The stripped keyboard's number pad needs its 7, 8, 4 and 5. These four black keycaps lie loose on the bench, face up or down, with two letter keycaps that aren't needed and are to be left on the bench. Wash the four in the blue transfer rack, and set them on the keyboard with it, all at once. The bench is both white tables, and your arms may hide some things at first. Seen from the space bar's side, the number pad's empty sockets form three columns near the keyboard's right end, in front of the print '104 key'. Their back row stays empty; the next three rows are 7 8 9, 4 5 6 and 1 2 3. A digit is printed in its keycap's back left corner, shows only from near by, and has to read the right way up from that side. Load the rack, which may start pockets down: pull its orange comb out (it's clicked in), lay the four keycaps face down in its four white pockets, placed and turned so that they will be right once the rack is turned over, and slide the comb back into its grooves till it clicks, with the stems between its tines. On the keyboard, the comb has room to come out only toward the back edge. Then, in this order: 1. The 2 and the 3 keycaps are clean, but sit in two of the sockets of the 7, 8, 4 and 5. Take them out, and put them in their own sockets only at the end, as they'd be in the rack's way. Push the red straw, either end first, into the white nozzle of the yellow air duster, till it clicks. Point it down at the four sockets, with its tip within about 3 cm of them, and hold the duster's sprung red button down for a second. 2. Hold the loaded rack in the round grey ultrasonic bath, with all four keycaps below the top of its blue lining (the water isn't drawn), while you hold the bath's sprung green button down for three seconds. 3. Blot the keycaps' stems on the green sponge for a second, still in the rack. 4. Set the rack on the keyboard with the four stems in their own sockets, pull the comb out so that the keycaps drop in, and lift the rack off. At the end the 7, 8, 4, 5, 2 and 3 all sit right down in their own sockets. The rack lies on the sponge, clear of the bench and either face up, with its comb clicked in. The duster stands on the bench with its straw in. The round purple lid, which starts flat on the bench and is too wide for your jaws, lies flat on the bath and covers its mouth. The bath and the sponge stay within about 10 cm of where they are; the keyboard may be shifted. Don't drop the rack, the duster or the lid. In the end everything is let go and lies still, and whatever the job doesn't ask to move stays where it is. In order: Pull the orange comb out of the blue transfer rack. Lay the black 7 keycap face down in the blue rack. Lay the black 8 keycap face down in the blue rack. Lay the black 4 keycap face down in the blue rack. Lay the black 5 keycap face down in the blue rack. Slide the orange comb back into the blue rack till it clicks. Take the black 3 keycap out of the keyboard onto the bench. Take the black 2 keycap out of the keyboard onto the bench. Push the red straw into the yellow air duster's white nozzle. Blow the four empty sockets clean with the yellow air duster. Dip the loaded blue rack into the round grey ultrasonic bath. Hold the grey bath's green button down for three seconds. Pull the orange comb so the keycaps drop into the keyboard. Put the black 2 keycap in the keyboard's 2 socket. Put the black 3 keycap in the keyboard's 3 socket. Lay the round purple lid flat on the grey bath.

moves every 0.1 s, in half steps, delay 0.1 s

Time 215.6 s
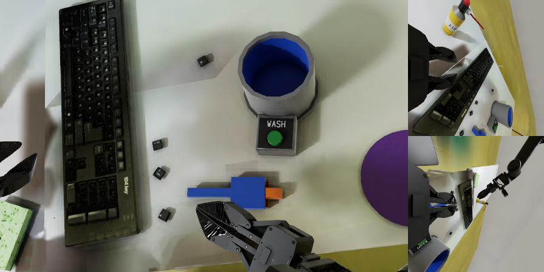C568 R466682279419528552544471585000e564609205 L385695309541565564577513437033e343614193

R525516494 L633496469487544513500
L634494469488544509500
L635494471489544507500
L633496469491546506500
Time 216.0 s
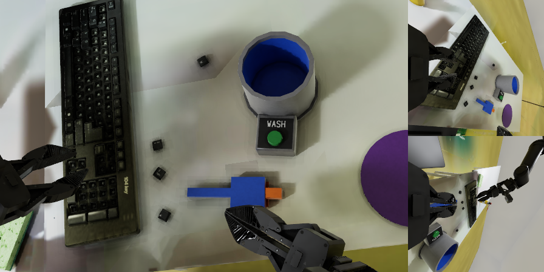C568 R470684278419529551543471585000e566607205 L414695301553575539549510413033e344617206

L636494468491546504500
L634496469490546502500
L637494470492546500500
L631500470492546502500
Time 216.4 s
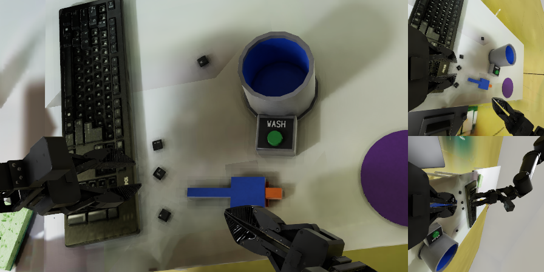C568 R470684278419529551543471585000e566607205 L440695294560579514518504402033e351622221

L630500468492546500500
L597516477494534499500
L567532487498522500500
L529526491498510500500
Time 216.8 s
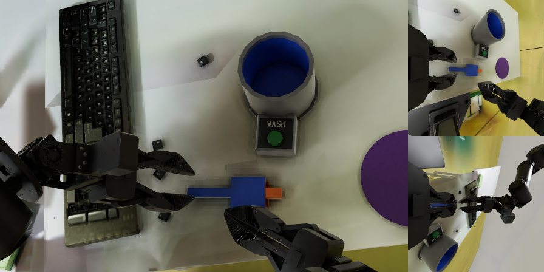C568 R470684278419529551543471585000e566607205 L456699290561579499497501400033e359624231

L513508495
hold
L504498501
L504496501
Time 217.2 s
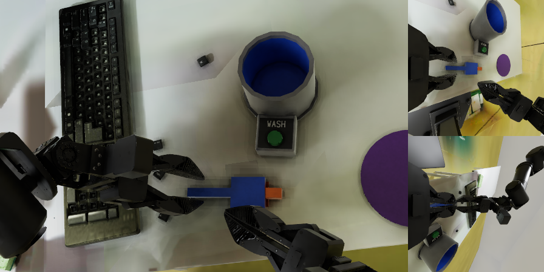C568 R470684278419529551543471585000e566607205 L457700290561579498496500400033e361625232

L504496501
L504498499
L504498499
L504498499
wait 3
L500522500500502502500
L500544500
L496542499
L496526499
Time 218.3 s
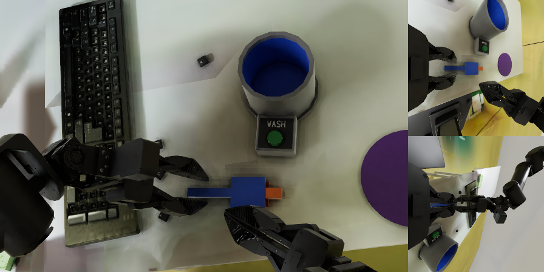C568 R470684278419529551543471585000e566607205 L458705290561579497495500400033e363626233

L498512500
L498506500
L498502500500500500468
L498502500500500500468
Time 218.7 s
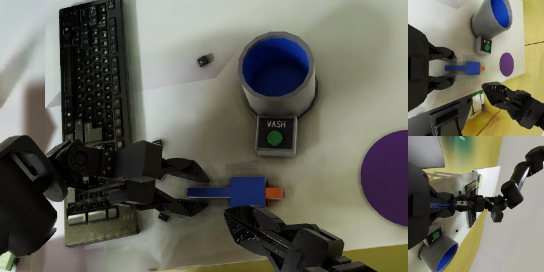C568 R470684278419529551543471585000e566607205 L458706290561579497495500400023e363626233

L496502499500500500478
L496502499500500500487
L496502501500500502486
L496502501500500502486
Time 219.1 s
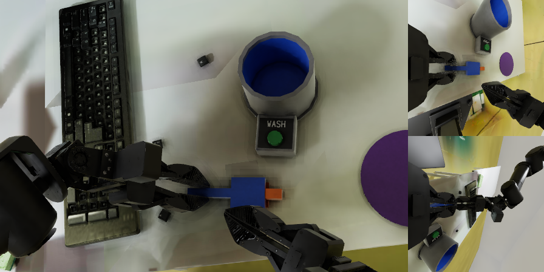C568 R470684278419529551543471585000e566607205 L458706289561579497494500400015e363626233

L496502501
L496502501
L496502501
L496502501
L496502501
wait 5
L498492500
L498480500
L507446511506506501490
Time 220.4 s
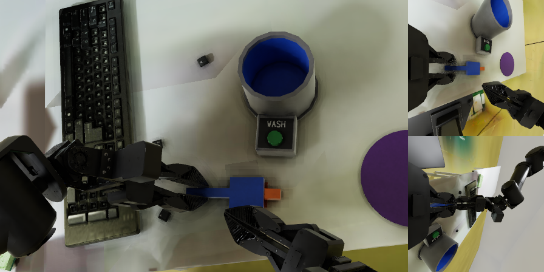C568 R470684278419529551543471585000e566607205 L456705289560580497495500400015e362625234

L518414525515512501490
L538394557536526506490
L549390579554538512490
R540480532485502495500 L559388587559546515490
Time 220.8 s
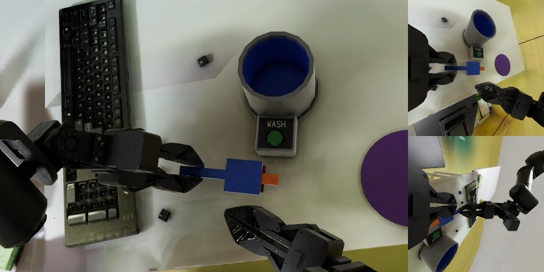C568 R470684278419529551543471585000e568604208 L460688301554584507479522405015e362621242

R580460564469504489500 L561392586558548519490
R599464584466504485500 L560400591557550524490
R594486579466504485500 L560404591556550528490
R592522577468506485500 L555412596555550534490
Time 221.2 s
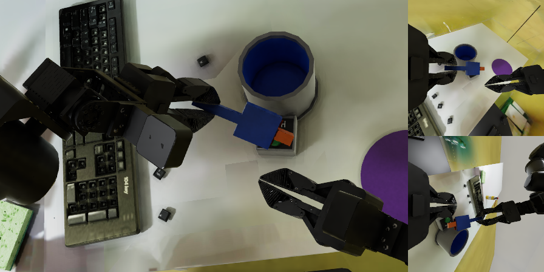C568 R490682294425551542545493589000e576593217 L472666322542586528438550439015e370608262

R584540577472506486500 L557418594554550537490
R539548561484506491500 L555424596550550540490
R493542551495504497500 L555428596549550542490
R480526521 L532454558529528526490
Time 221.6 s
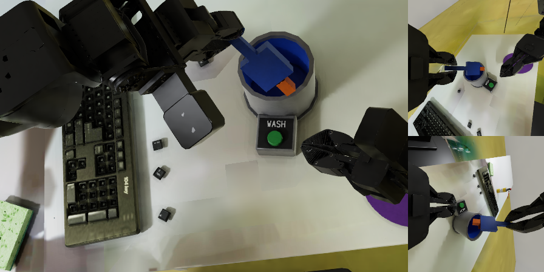C568 R497691304430560538547500588000e576593221 L480653340531584544413544479015e378596274

R494504512 L514482517508508506490
R501500504 L505504495
L506502492
L506500492
